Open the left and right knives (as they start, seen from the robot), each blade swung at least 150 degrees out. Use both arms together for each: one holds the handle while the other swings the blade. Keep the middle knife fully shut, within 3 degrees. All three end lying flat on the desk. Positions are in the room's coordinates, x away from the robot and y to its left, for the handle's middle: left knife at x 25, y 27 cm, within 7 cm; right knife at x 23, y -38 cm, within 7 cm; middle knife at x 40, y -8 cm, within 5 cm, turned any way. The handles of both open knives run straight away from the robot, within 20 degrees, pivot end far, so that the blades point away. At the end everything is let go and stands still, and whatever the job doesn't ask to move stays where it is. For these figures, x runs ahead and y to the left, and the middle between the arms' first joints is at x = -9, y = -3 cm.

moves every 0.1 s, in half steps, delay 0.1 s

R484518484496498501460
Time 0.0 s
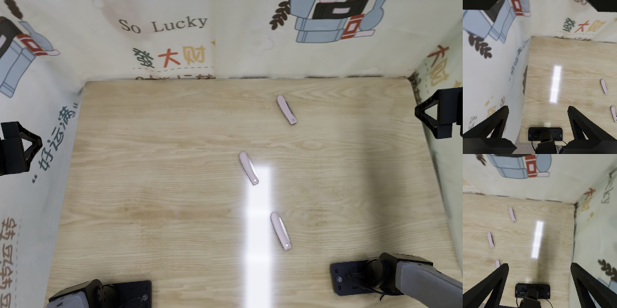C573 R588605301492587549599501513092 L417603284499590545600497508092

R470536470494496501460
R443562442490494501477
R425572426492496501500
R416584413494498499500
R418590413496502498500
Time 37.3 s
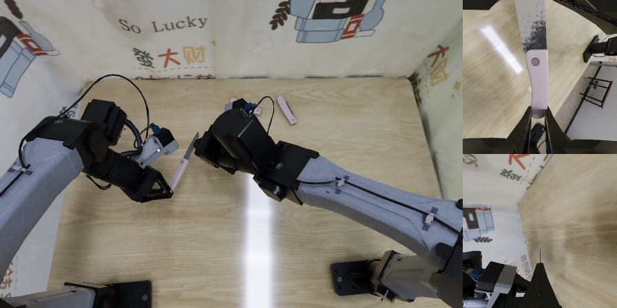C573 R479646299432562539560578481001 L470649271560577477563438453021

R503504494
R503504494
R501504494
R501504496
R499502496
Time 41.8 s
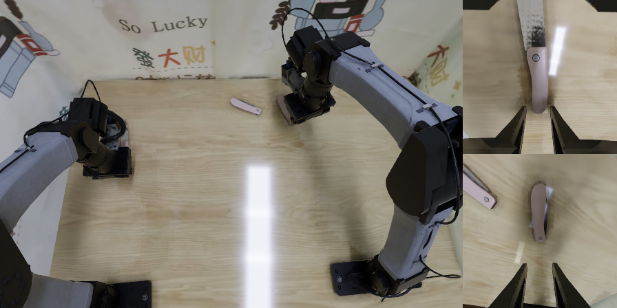C573 R546666323500600498591501541038 L433676290506600498600494505039

L493510489496498503500
L495506491
L495506491
L495506491
L495506491
L495506491
L495506491
L495506491
L495506491
L495506491
L495506491
L495506491
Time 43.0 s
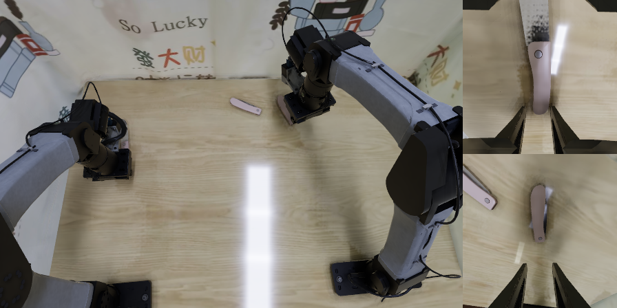C573 R546666323500600499591501541039 L433677289505600497600495506039

L495506491
L495506491
R497520506500498500500 L495472491
R496542512500494500500 L495438491
R497550510 L496414501
R500550500 L500390534516500500500
R505540491 L500408544522500501500
R508536487 L501438536520500501500
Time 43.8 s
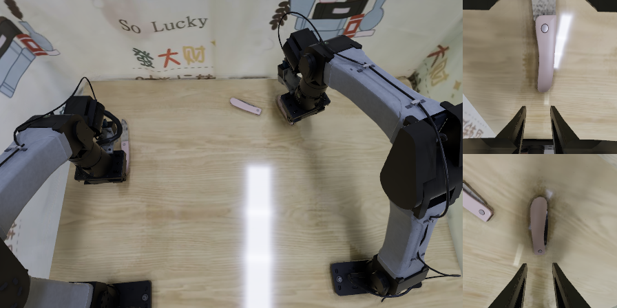C573 R544671326499600501591501542039 L432670285503599490600497506039

R508530485 L503462525514500500500
R508526485 L503466521512500498500
R508524487 L505466521512500498500
R508524487 L505466521512500498500
R508526487 L505468521510500497500
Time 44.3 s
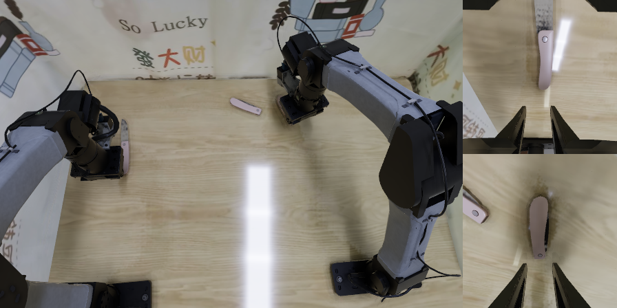C573 R544673326499600501591501542039 L432667287503600493600498507039

R508528485 L504478515508502497500
R508528485 L503490506
R508528485
R508528485
R508528485
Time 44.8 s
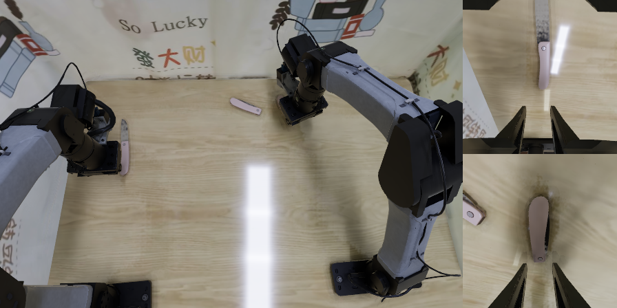C573 R544675326499600501591501542039 L432663289503600497600498507039

R508528485
R508526485
R508524485
R508522485
R508520487
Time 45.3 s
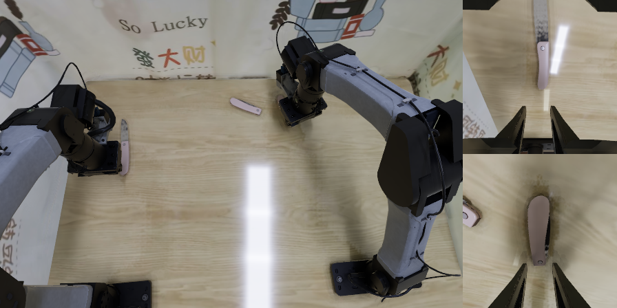C573 R544676326499600501591501542039 L432663289503600497600497507039

R508520487
R508518487
R505516489
R503508492
R502504498
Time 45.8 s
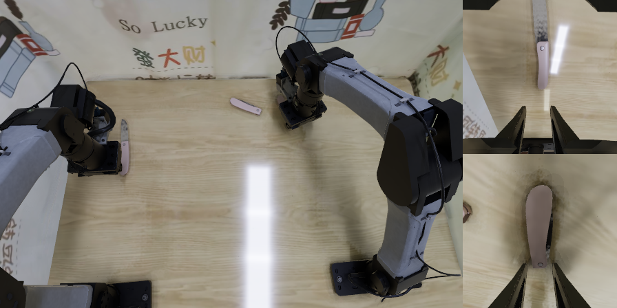C573 R545679324500600499590501543039 L432663289503600497600497506039

hold
hold
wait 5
R500500500500500500469
R500500502500500500469
R498500500500500502486
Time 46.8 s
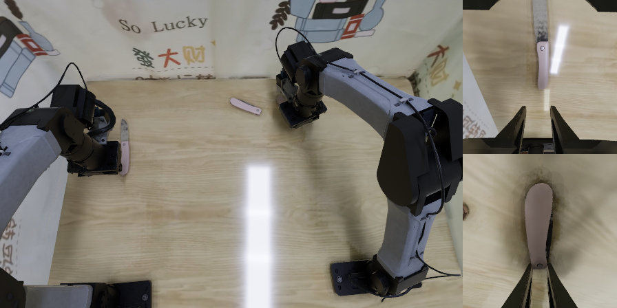C573 R545679324500600499590501543020 L432663289503600497600497506039

R498500500500500502490
R498500500500500502490
R500500500500500500490
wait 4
R498474500 L514500502501510506480
R498448500500502502490 L526496503505520511480
R488430498499522510490 L550492504510538519490
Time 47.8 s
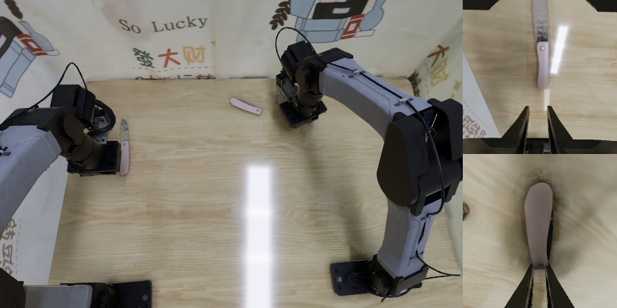C573 R546679324500600498590501543018 L433663289503600497600497505024

R473414505500542516490 L566490502513554528500
R461412505499562524490 L578494504516566536500
R453414506496574528490 L577498500515570544500
R452416500492580529490 L577500498516572548500
R452414500490584531490 L575498499518570551500
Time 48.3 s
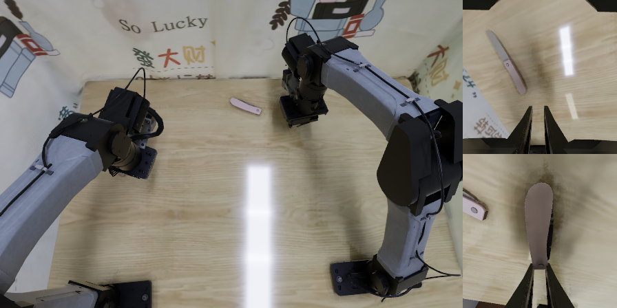C573 R542672321494599490598508519018 L451659290489599511593514466020

R452412498486586528490 L574494503519570553500
R454408498484588528490 L576492508521568555500
R454402500482586528490 L579492512523568559500
R454402498478586527490 L584494519525568560500
R456400498475584525490 L593490526528566562500
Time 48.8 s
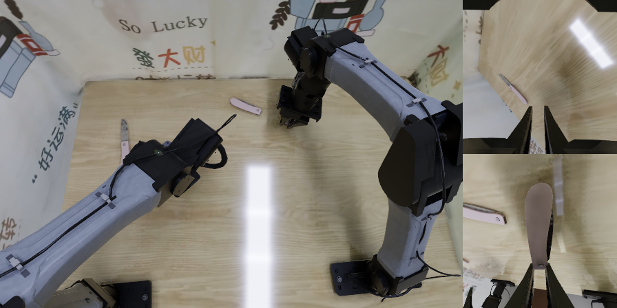C573 R534665318477596483594517469018 L470658289473590534558543431020

R454400496473584525490 L599484529530564562500
R456400496469582522490 L605480528534564565500
R456400494465580522490 L609478528536562565500
R456400494463578521490 L614476527538560567500
R457402492461578521490 L618476525540556570500
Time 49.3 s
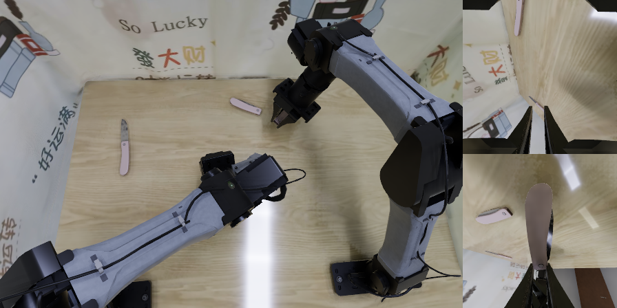C573 R526657316460589477568511427018 L492655292469571564506568427020

R459400491457576519490 L620476521541552572500
R459398489453574518490 L623476518543546574500
R465402491458564517490 L621476515541540576500
R469408494464556516490 L621478513541534576500
R478416497478538513490 L593488526534526569500
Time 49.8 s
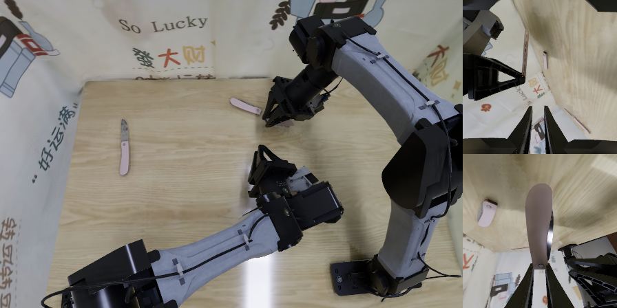C573 R519650314446579471532488406018 L519650297478541589462580454020

R486426500491524511490 L566500539526516566500
R492432503499514510490 L525516541513508558500
R496436503503510508490 L497528542504502549500
R496438503505508509490 L484532528499498536500
R498442504507508509490 L488534513499496526500
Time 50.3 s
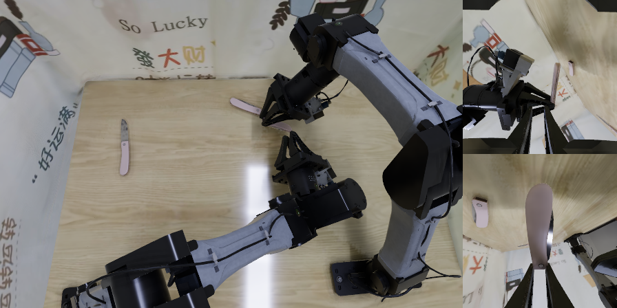C573 R517647314441575471522480405018 L531646305483522596441576472019

R498450504507506507490 L494540499497498520500
R500466502505504505490 L499538496500498514500
R500488500 L499536496500498512500
L497540496498496512500
R502506500 L495538495499498510500
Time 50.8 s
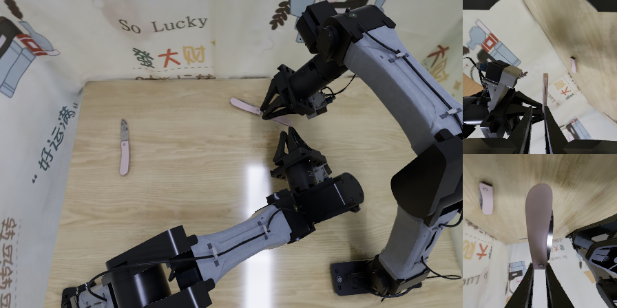C573 R516639314438574475519484403018 L531646307481520596436572472019

R502506498 L497522496
R502506500 L499506496
R500506498 L499504496
R500506498 L499504496
R500506498
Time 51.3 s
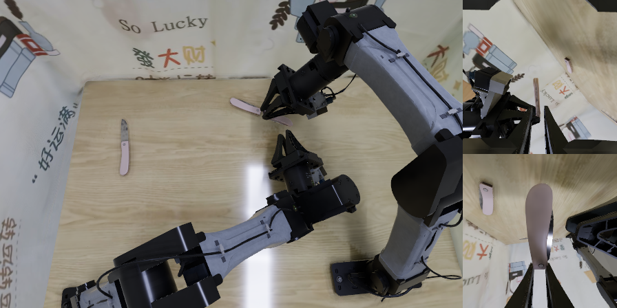C573 R517639314438574475519484403018 L530650307479520596434569471019

R500506498
R500506498
R500506498
R500506498 L501494510500500500489
R500506498 L500488518502500500489
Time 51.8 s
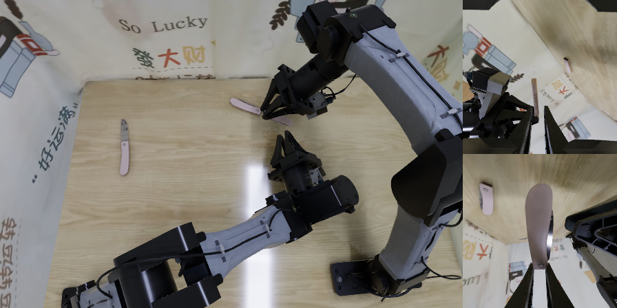C573 R517639314438574475519484403018 L529650307479520596434569471016

R500506498 L501490520
R500506498 L497496522
R500504500 L495500522
L495504522
L498506518
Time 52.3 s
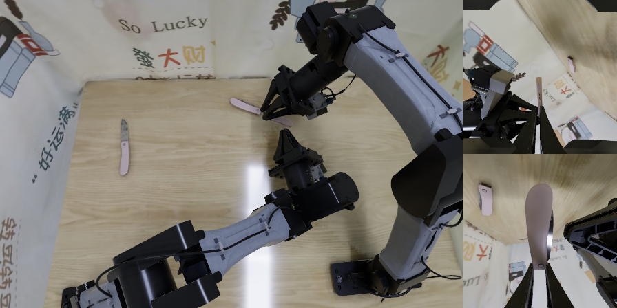C573 R517640314438574475519483403018 L530649308479518596434570472007

L500506518
L500506518
L500506518
L500506518
L502506516
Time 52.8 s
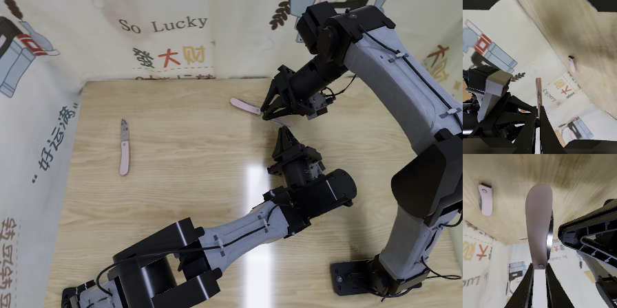C573 R517640314438574475519483403018 L529649310479518596434569472007

L502508516
L502506516
L502504516
L502502514
L502502514
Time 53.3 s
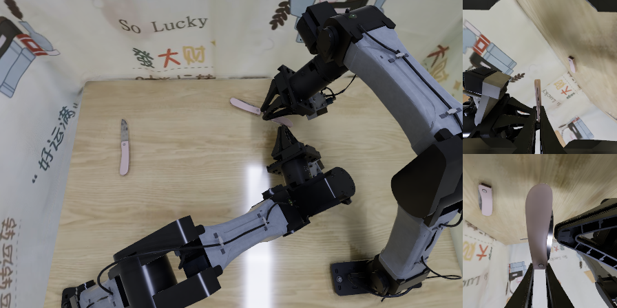C573 R517640314438574475519483403018 L529649310479518596433569472007

L502502512
L502504512
L503502510
L505498507
L503498506
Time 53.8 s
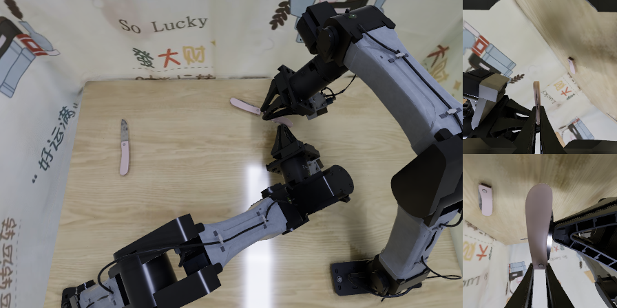C573 R517640314438574475519483403019 L529650311479519596433569472007

L503496504
L501496504
L501496504
L500494502
L500496502
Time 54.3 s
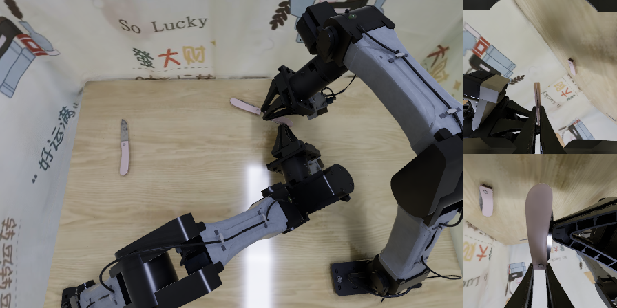C573 R517640314438575475519484403019 L529650312480519596433569472007

L500496502
L500496502
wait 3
L500498502
L499498504
L499498504500500500493
L498498504500500500493
hold
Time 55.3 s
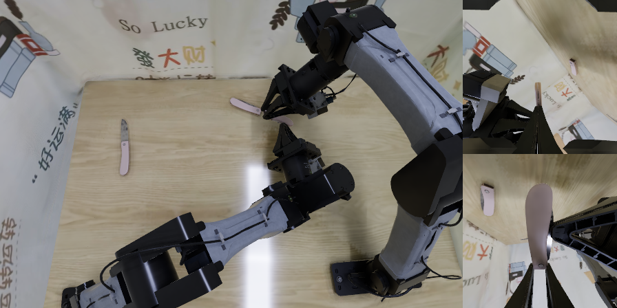C573 R517640315438574475519484403019 L529650312480519596434570472002

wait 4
L499500496494506499499
L497498492488512496499
L498494486479524493499
L497488477469534488499
L495484473464544485499
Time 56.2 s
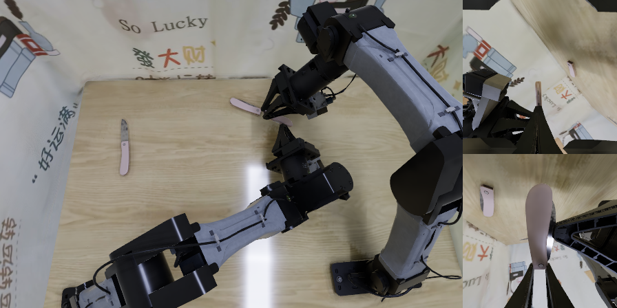C573 R517640315437574475519483403019 L529650311485525596433569472002

L498484471460548481499
L496484471458548481499
L496482471460546481499
L495484475468538484499
L495486477473532487499
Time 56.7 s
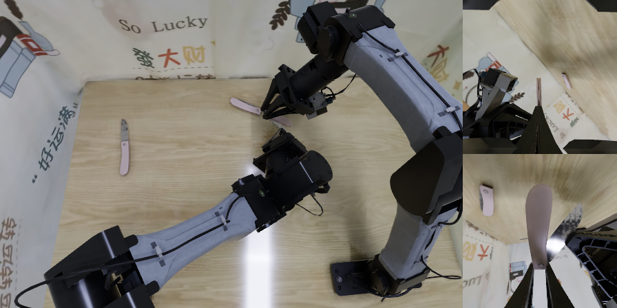C573 R517640315437574475519483403019 L528648307514549586433568472002

L494488483485520492500
R500496498 L494490485492512497500
R499496496 L494492487498508500500
R497494496 L492490487
R497494496 L490490487
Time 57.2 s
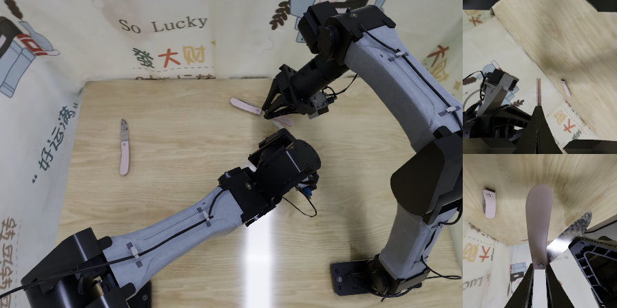C573 R518641315438575476518483403018 L529648306525556579434569472002

R497494496 L489490489
R498496498 L493492489
R500496498 L497494492
R504498501 L499494494
R504498501 L501496494
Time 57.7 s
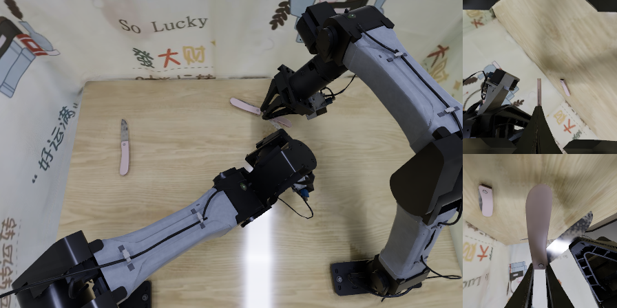C573 R517640315437574475519483403018 L527647306526556578433569473001

R504502501 L501498494
R506504501 L501500496
R506504501 L502500496
R506504503
R504504502
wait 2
R502504500500498498525
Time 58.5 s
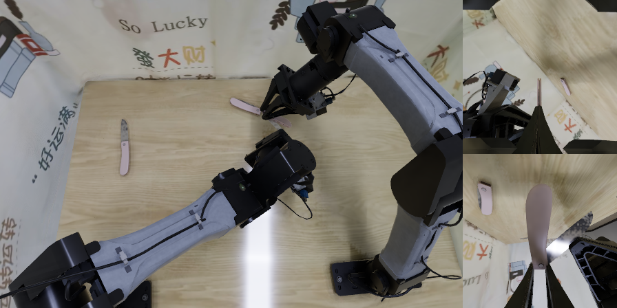C573 R516639314437573475519483403018 L527646305526556578433569473001

R502502500500498498525
R500502502500500500517
R494498503
R494496503 L502500498497498496500
R494496501
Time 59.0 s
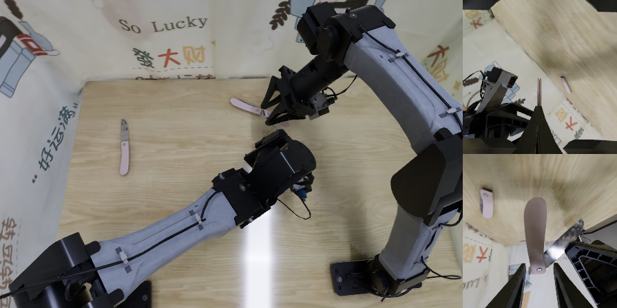C573 R518641314439575475519483403042 L527646305525556579431568474002

R494496501
R494496501 L504498501499498494499
R505484505 L504498501
R517474508 L504498501
R529470512518486504500 L504498497501502494499
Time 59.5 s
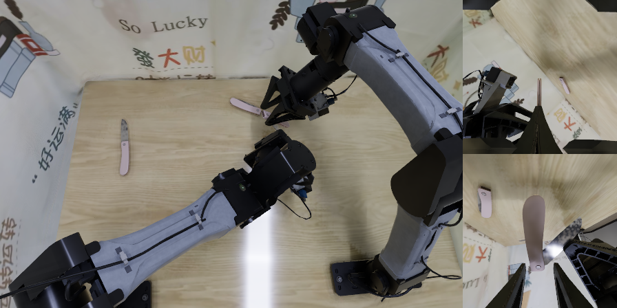C573 R518639313439575474519481404042 L526647305525556579432568473002

R536476517535470507500 L507498493503506490500
R535492507556450507500 L508502485504510486499
R533498498574434507500 L503508478504514486499
R536504484586416503500 L504512472504518484500
R541508479595404500500 L506512469504520484499
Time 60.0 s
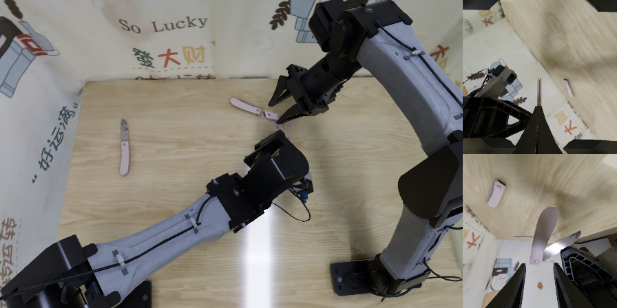C573 R523638313441577477541505409042 L528645305532550580439576477002

R543512475601390497500 L507514465506522483499
R548516472604378493500 L509514463506524483499
R548516468602366487500 L509518459506526483499
R548514468601358483500 L510518457508526483500
R550512468598354478500 L510518457508528483499
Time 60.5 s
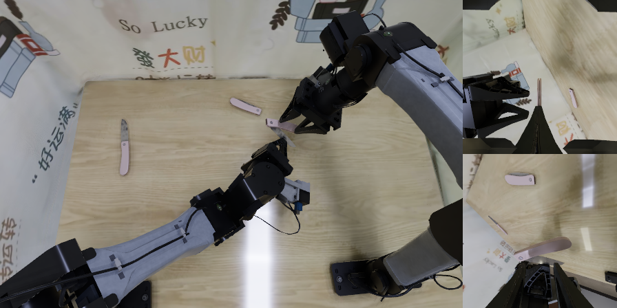C573 R531640306451587489585544470042 L529646300549537579453587489002

R552512468592352475500 L510518457508528483499
R550508470582354472500 L509518459508526485499
R548508472575358469500 L509524461508524487499
R543506475563368468500 L509532465505522491499
R541506475555376467500 L510540469503522492499
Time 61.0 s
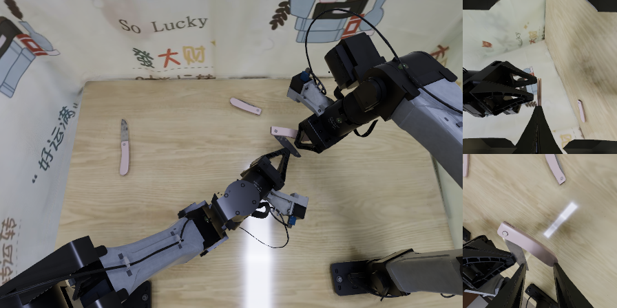C573 R541643298466594500572526564042 L531643294564519574469595502002

R537506481544394469500 L509542473503520494499
R532506484534410472500 L509544475501518496499
R521504493523440481500 L507542479498514502499
R512504498514464486500 L506540485495510505499
R508502499509480491500 L504538488495506507500
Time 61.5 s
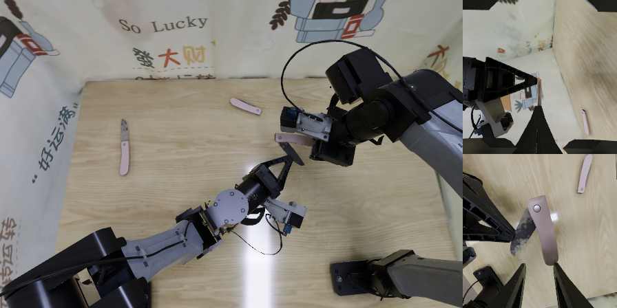C573 R546643295477597505527501596042 L533644290572511569478597508002

R506502499507490495500 L501536492497504506500
R504502499504494497500 L501536492497504506500
R504502499504496497500 L501538494497504508500
L499532494497504508500
L501520496
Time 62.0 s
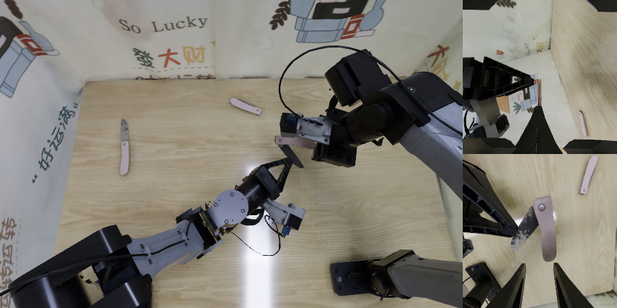C573 R547644295480598506521499598042 L533646290573512568477597507002

L500510498
L500504500
hold
hold
R497504506500492500500
R494508513502486498500
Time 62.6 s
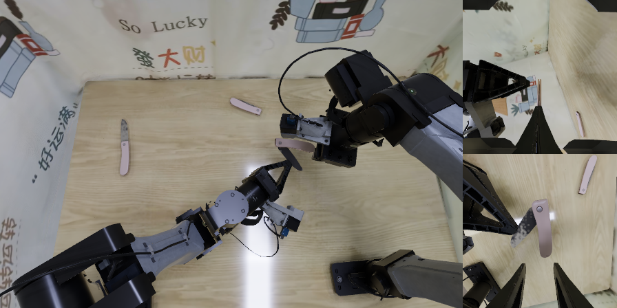C573 R548643295480598507521497598042 L533648289573514567475597507002

R492512519502480498500
R491516521502478496500
R492520519500484498500
R492520515500490498500
R495518509
